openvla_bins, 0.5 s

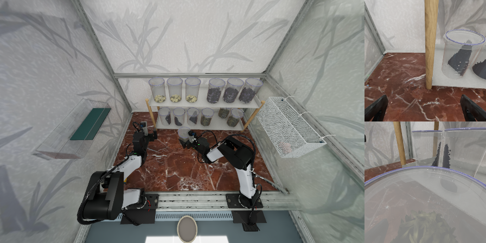R 16 115 843, -70 -46 55, 71 -54 45, 93. L -241 57 776, -4 -58 82, 100 -3 3, 93. Camera 802, 0 -64 -77

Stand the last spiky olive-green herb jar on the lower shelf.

128 129 129 127 128 128 255 128 128 128 128 128 128 255
